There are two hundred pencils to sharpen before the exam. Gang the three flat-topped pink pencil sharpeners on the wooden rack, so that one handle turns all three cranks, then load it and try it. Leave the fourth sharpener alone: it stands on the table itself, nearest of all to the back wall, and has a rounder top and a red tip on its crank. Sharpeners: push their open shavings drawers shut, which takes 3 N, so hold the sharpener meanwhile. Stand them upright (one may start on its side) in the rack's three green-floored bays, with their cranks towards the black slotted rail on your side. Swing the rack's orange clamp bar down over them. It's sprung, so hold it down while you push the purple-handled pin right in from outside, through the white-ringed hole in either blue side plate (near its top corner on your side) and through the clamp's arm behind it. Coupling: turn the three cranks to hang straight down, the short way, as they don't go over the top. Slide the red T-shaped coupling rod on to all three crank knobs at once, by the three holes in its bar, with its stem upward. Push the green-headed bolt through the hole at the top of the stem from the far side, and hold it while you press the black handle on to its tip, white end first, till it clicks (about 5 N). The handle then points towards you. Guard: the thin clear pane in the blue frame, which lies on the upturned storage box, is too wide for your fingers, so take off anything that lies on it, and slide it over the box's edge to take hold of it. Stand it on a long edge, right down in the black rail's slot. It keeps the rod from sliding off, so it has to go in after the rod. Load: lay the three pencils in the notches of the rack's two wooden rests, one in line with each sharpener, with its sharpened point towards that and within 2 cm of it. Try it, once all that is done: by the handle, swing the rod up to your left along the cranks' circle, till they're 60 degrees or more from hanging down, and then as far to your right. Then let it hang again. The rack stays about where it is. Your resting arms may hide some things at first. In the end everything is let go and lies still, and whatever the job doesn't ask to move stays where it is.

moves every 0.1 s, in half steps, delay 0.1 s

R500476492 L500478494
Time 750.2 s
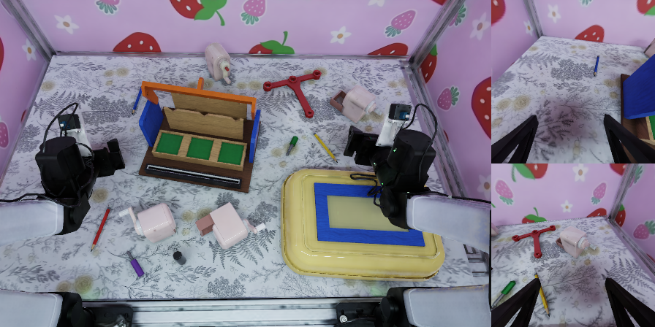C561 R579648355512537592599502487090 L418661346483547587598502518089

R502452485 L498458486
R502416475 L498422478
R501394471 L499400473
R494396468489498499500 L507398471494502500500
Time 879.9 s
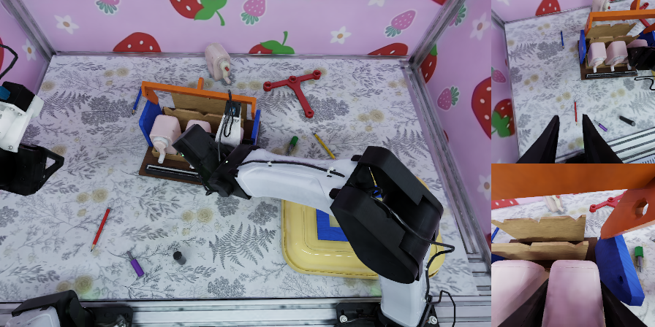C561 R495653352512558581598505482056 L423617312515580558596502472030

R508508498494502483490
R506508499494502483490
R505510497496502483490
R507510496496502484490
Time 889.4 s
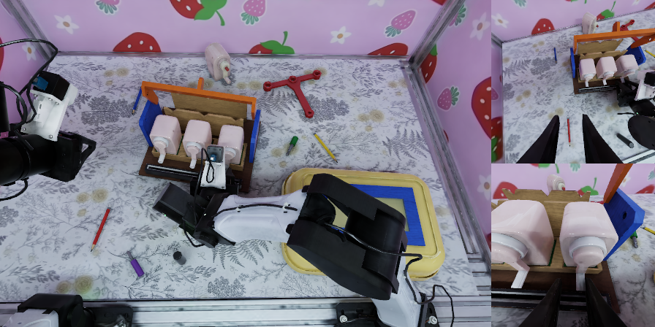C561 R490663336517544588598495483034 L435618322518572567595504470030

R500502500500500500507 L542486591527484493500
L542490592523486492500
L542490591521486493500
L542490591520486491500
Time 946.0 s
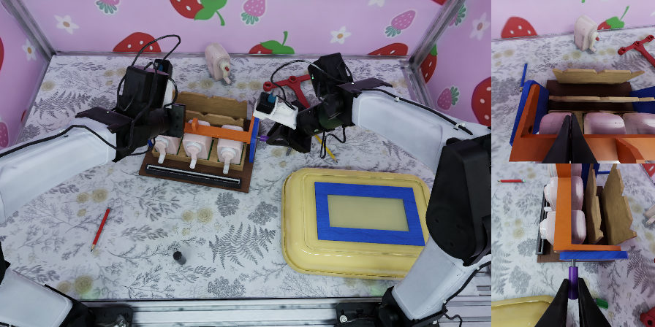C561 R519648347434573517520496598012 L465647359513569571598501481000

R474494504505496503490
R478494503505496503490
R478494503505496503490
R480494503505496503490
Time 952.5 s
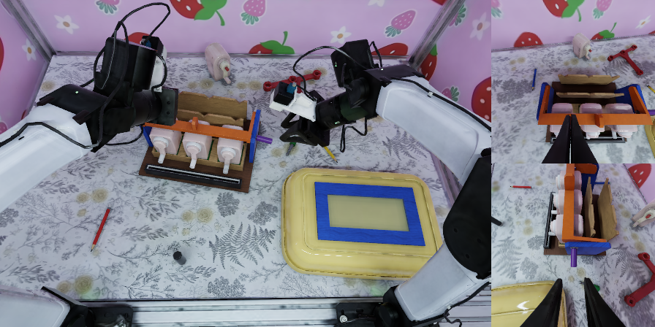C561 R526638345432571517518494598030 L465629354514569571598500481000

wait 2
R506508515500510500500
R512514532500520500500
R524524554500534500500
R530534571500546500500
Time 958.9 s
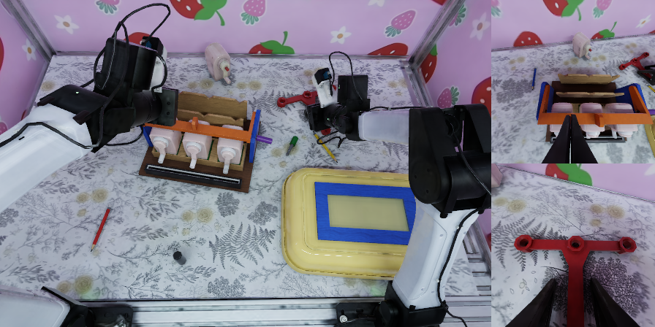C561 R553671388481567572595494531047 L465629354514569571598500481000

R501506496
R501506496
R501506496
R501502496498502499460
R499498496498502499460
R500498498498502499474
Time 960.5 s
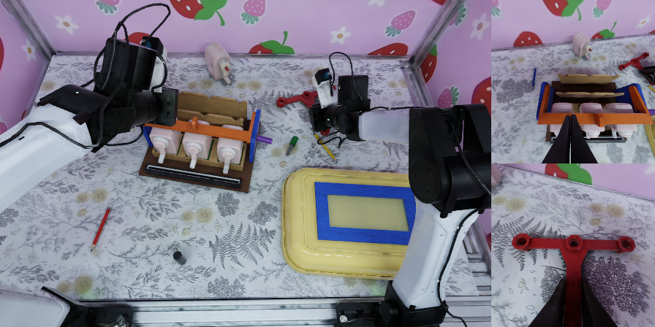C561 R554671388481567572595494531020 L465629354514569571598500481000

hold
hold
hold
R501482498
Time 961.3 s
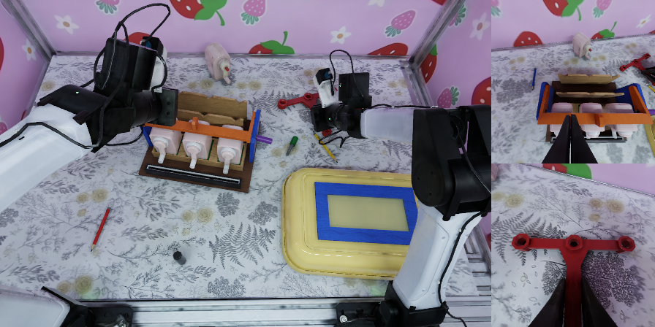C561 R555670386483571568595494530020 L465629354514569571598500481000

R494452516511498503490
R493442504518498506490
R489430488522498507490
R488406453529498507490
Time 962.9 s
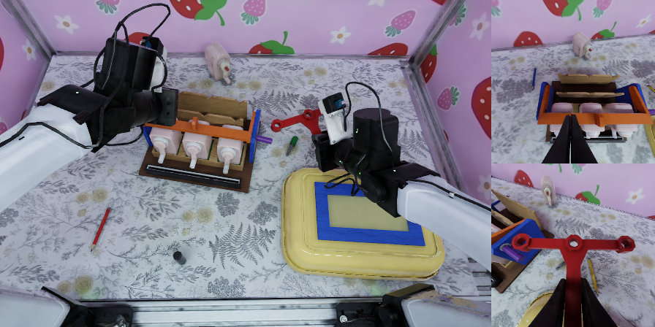C561 R545643347475557578593493535020 L465629354514569571598500481000

R444458459517462504490
R438464452517458504490
R429464448517452504490
R439468454516458504490
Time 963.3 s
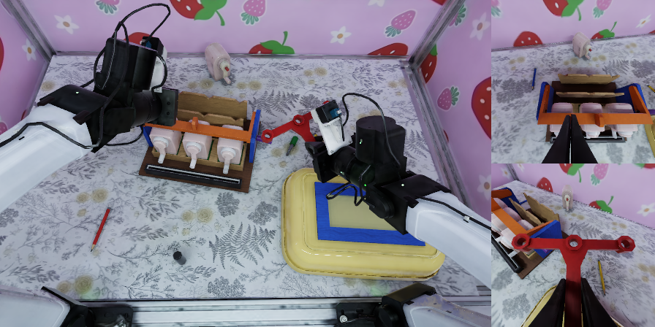C561 R539639339463554576587492549020 L465629354514569571598500481000

R434466451516454504490
R427470446516450504490
R435474455514458505490
R429478450514454505490
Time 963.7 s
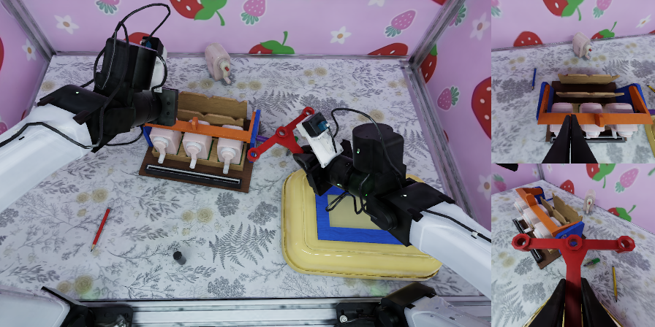C561 R531637331449553568576490565020 L465629354514569571598500481000

R427478448514450505490
R417482441516442504490
R412484438516438504490
R413490442513436503490
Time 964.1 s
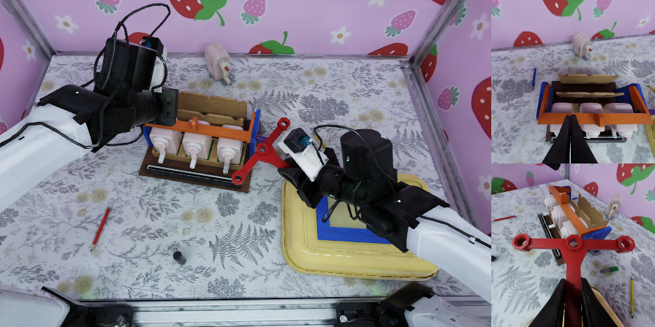C561 R523638322436553556560489579020 L465629354514569571598500481000

R414496446511436503490
R416498453511436501490
R417492459514436505490
R421492464514434505490
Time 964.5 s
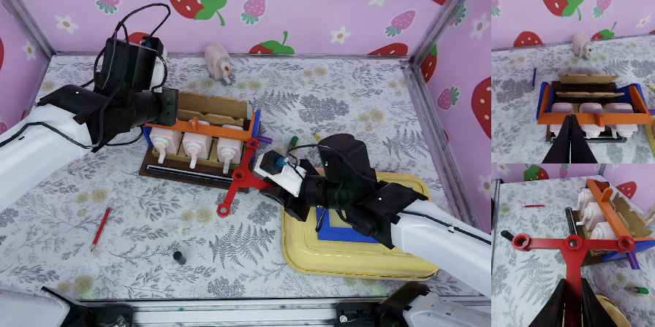C561 R512643313425558533532489594020 L465629354514569571598500481000

R425498465512434505490
R432508468511434503490
R440514468509434502490
R449522470507436502490
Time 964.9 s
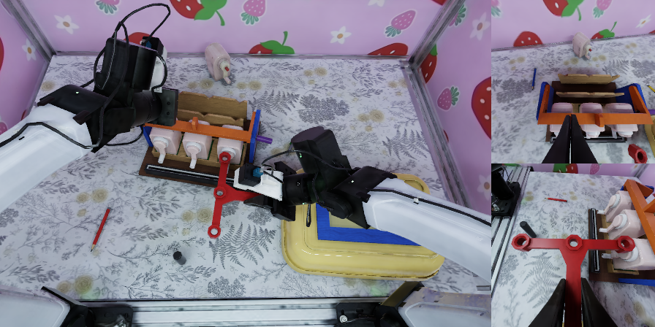C561 R506647309422561514508488599020 L465629354514569571598500481000

R454526473504436501490
R465534476500436502490
R474538480498436500490
R483542482496438501490
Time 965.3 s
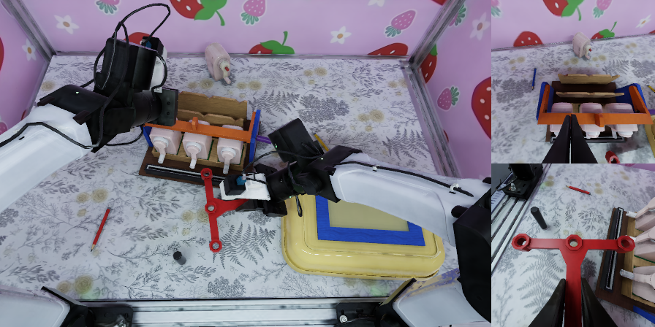C561 R502655308426567493481490598020 L465629354514569571598500481000

R491542482494440500490
R493530481495452503490
R497518480493464506490
R497504480494478510490
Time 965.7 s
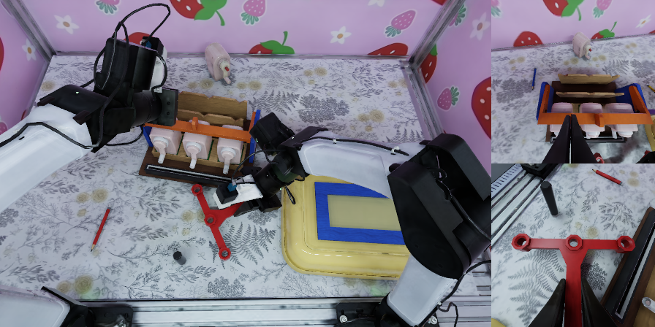C561 R501663308435571474457493590020 L465629354514569571598500481000

R493494487495486512490
R490502492493492514490
R488512495493494514490
R487520497493496512490
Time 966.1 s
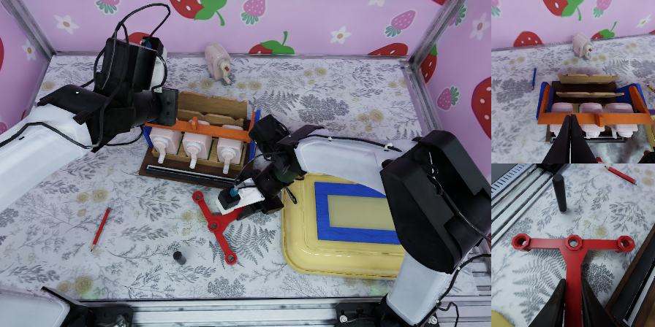C561 R502664306437572470451494587020 L465629354514569571598500481000

R487522497495496514490
R485520498495496514490
R486518495495496514490
R488518495495498514490
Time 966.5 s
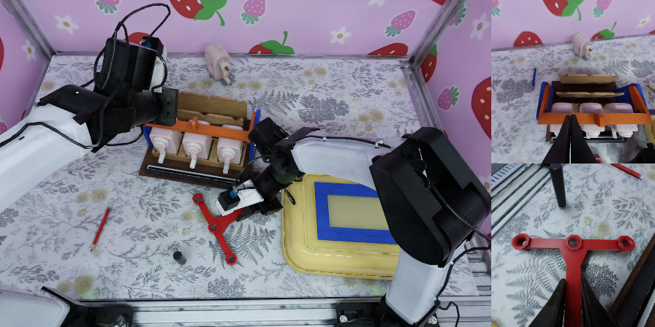C561 R502668307438572469450494587020 L465629354514569571598500481000

R490518492495498514490
R490518492495498514490
R488514493493498512490
R488510493493498512490
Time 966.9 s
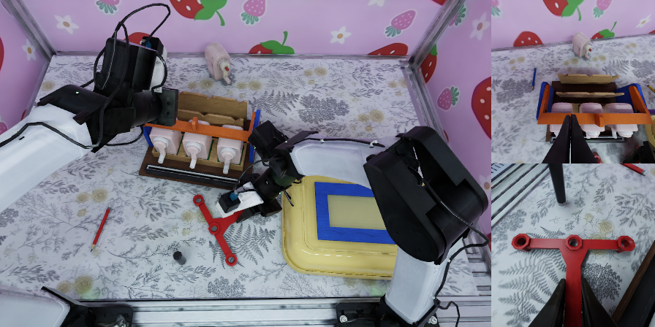C561 R502670307437571469450494587020 L465629354514569571598500481000

R490508494495498512490
R491506496494498510490
R491506496494498510490
R492508494494498510490
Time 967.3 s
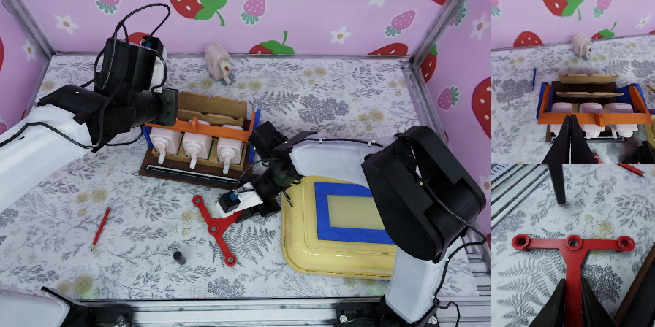C561 R501670306436570469450494587020 L465629354514569571598500481000

R493506496496498509490
R497504497
hold
hold
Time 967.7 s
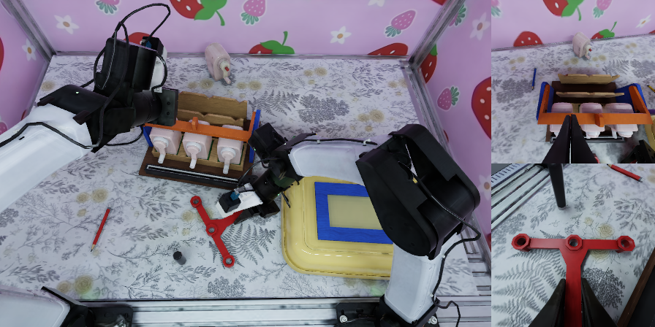C561 R501671306434567467450494586020 L465629354514569571598500481000

hold
hold
R501500498500500498524
R502500500500500498524
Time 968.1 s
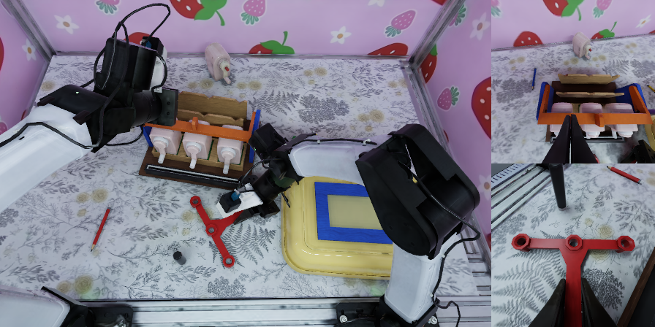C561 R501671306433567467450493586021 L465629354514569571598500481000

R502502500500500498519
hold
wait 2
R509480504
R519462510
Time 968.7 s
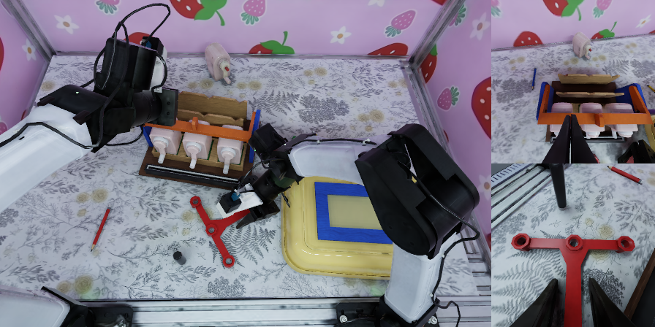C561 R501671306433567466450493586042 L465629354514569571598500481000

R533438516500504498500 L509506487493506504500
R539414523504506499500 L521512476488512509500
R528420520506504500500 L521512476488512509500
R538424511504514501500 L533514467485520512514
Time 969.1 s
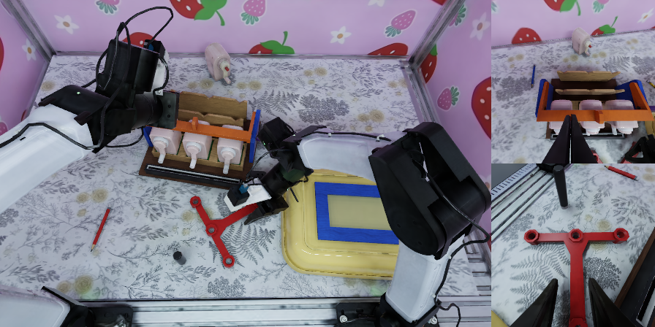C561 R506666308434567467452497588042 L465631352514571569598501479000

R550436504501526498500 L539518457479524516506
R570440499497540495500 L548522446474530519500
R577442501494548491500 L553528439469534522500
R575448504494552491500 L549532434467534525513
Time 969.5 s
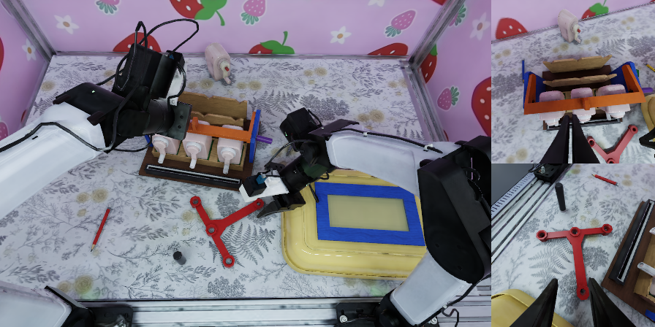C561 R514657309430567476464496593042 L471633346516579560595505468002

R575458504491554490500 L544534431467534525514
R577466501491556490500 L542534429465534525518
R575468504491556490500 L542534429465534525510
R577470503491556490500 L542534429465534525515
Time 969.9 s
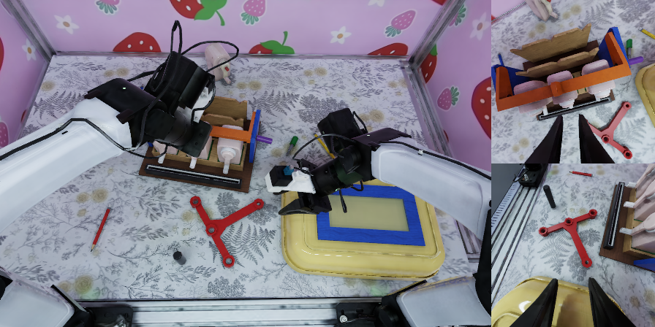C561 R526652309428569493490500600042 L479637337515588544587509452022

R578472505492554492500 L541536426465534525510
R579478501491554490495 L538538424465534525514
R578480499491554490495 L537538427465534525509
R578484497491554490491 L537540427465534525509
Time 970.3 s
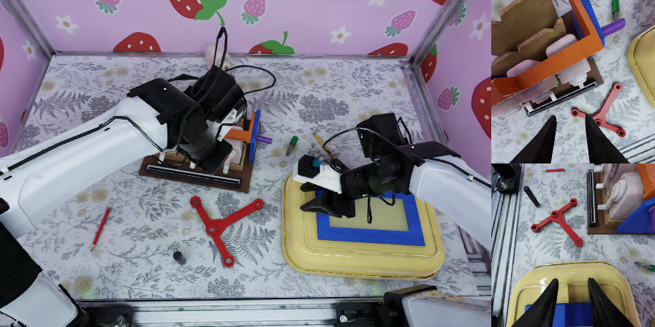C561 R539647310432572512521504598038 L488643326510596526575510434043

R580486498491556490494 L535540427465534525500
R580488498489556490491 L535544425463534526500
R580490496490554492494 L534544423463534526500
R580492496492554492491 L533546426463532526500
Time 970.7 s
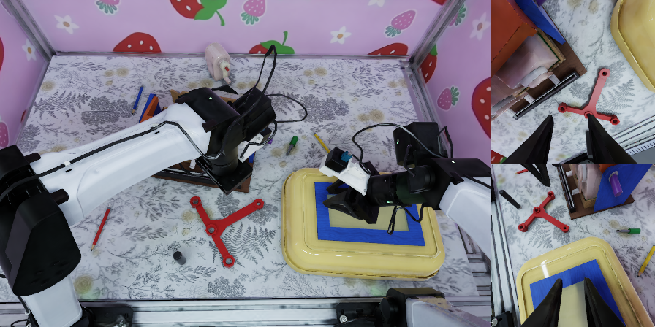C561 R549646311439575526545506589028 L495649319503599512564508423047

R579494494492554492494 L528548425465532525500
R579494494491554490491 L517536438470524522500
R580494496491554490494 L508526450476518519500
R581496496491554490492 L498508468483512513500
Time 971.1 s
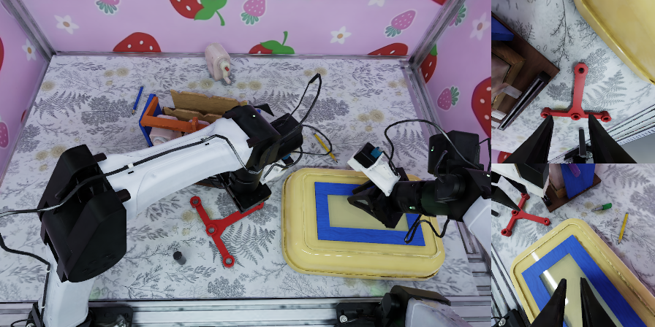C561 R563645311452578540571507570016 L502657311493600498551502414047

R581498496492554492494 L491500480487506507500
R581498496492554492495 L487496483491504506500
R581496496493554489500 L490498484491504506500
R582494498493552489500 L488498485491504506500
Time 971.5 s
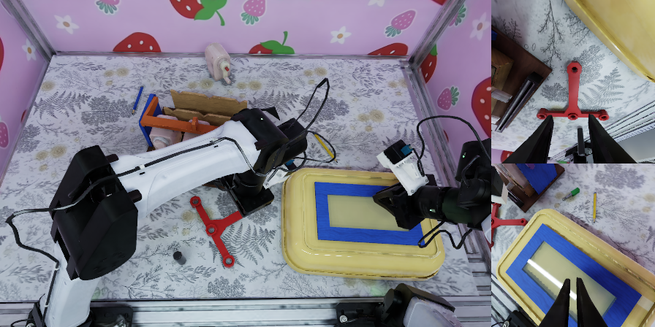C561 R574645312465582546586508551007 L502657310492600497549501413047

R584492499495554489500 L490498486491504506500
R587490501495554489494 L491498488493502506500
R585486503497554486494 L496500493
R564482507499540488500 L497502495
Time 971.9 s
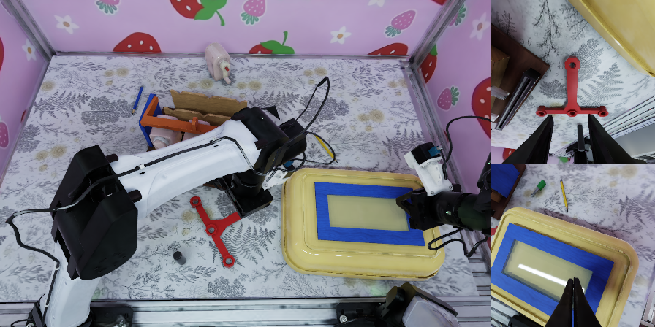C561 R586646311480585548596508526000 L501656309490599494548499412047

R561480511503536487500 L500502498
R561480513505534486500
R566480514505534486500
R551480516505526488500
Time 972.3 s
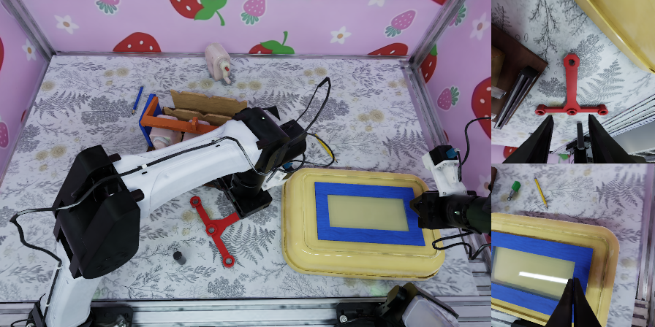C561 R594647310491588547600507506000 L501657308489599493548499412047

R540486519507518488500
R534490518509514487500
R531494517510512489500
R528502513508512490500
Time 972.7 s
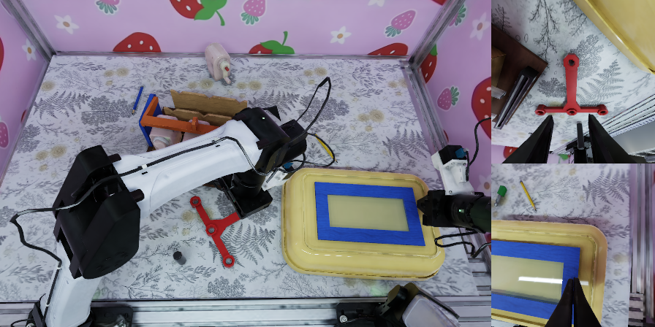C561 R596648311495588547600505501000 L501657308489599493548499412047

R523506511504510493500
R521506509504508493500
R519506510506508492500
R517504510506506492500
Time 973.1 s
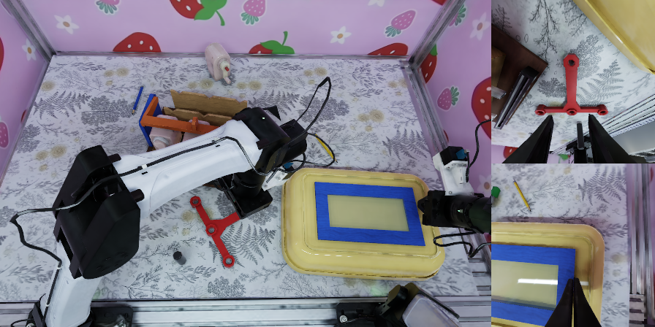C561 R598650311496588547600505499000 L501657308489599493548499412047

R517500510506506492500
R518492512506506490500
R517490510506506490500
R515492509506506492500
